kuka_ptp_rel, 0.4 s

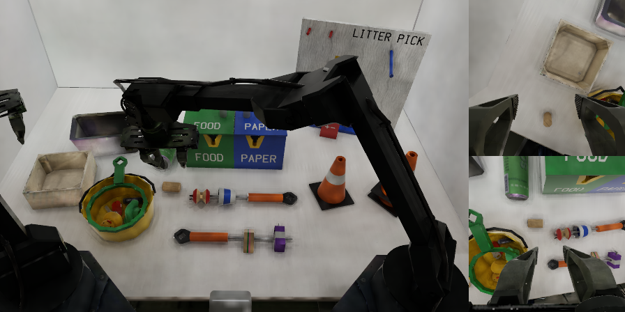R joints 60 38 -21 -16 74 69, 294 135 135, 21 -12 -97, -7 -99 11, 41. L joints 34 -7 31 -3 59 6, 272 467 211, 13 6 -99, 47 -88 1, 66. Camera -257 -6 697, 72 1 -70, 1 -100 0

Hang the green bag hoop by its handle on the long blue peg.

R: PTP_REL {A1 1.82, A2 6.54, A3 -11.24, A4 1.48, A5 1.10, A6 -4.39}
R: GRIP(40.2)
